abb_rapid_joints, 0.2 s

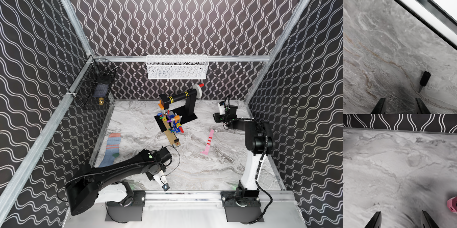R joints -1 121 71 12 -11 -4, 547 -280 53, 77 18 -61, 17 -98 -7, 46. L joints -54 70 40 -52 -1 92, 122 140 65, 9 -9 -99, -56 82 -13, 34. Camera -125 62 900, 63 0 -78, 0 -100 0
T_ROB_R: MoveAbsJ [-0.7,121.3,71.2,11.6,-10.8,-3.6], vmax, fine, tool0;
T_ROB_R: g_MoveTo 46.2;
T_ROB_L: MoveAbsJ [-54.2,69.9,39.6,-51.9,-1.0,91.6], vmax, fine, tool0;
T_ROB_L: g_MoveTo 34.5;

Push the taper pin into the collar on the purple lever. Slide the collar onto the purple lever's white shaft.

T_ROB_R: MoveAbsJ [-3.1,122.3,72.4,12.6,-7.8,-4.3], vmax, fine, tool0;
T_ROB_R: g_MoveTo 46.4;
T_ROB_L: MoveAbsJ [-57.0,70.0,39.1,-57.1,-5.2,93.1], vmax, fine, tool0;
T_ROB_L: g_MoveTo 34.6;
